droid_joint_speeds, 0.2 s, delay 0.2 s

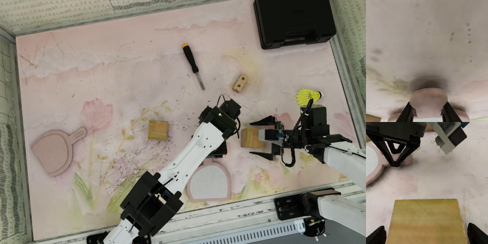R joints -4 85 26 -10 -59 -69, 236 -179 35, 22 84 -50, 97 -25 0, 89. L joints -52 132 107 -78 13 -42, 213 -22 19, -34 4 -94, -14 -99 1, 32. Camera 216 59 832, 14 -3 -99, -19 -98 0

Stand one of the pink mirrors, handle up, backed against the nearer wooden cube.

[0.00, -0.71, -0.08, -0.05, 0.13, 0.66, 0.01, -0.03, -0.07, 0.32, -0.21, -0.24, 0.18, 1.00]
